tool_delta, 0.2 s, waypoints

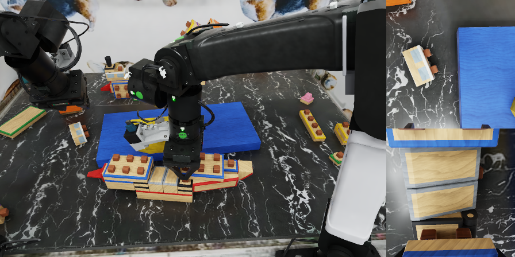R -15 407 343, -1 100 1, 9 -1 100, 64. L -279 349 473, 1 88 47, 99 -6 10, 51. Camera 505, 0 67 74, 100 0 0

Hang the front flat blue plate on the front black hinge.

R500497507501498500460 L501500500500500500501
